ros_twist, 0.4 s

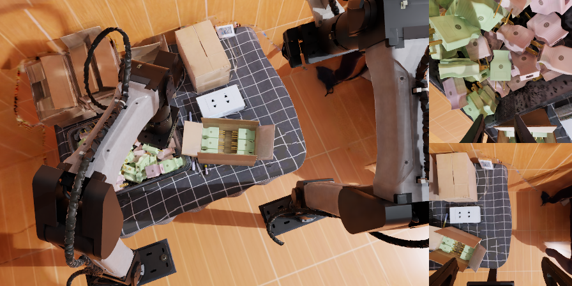R 274 -276 309, 48 0 -88, -1 -100 0, 93. L 259 56 106, -7 10 -99, 82 -56 -12, 34. Camera -9 12 808, 30 -10 -95, -33 -95 0

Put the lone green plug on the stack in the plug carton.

right_twist: {linear: {x: 0.000, y: 0.000, z: 0.000}, angular: {x: 0.00, y: 0.00, z: 0.00}}
right_gripper: {position: 0.093}
left_twist: {linear: {x: 0.002, y: 0.008, z: -0.062}, angular: {x: 0.00, y: 0.00, z: 0.02}}
left_gripper: {position: 0.033}
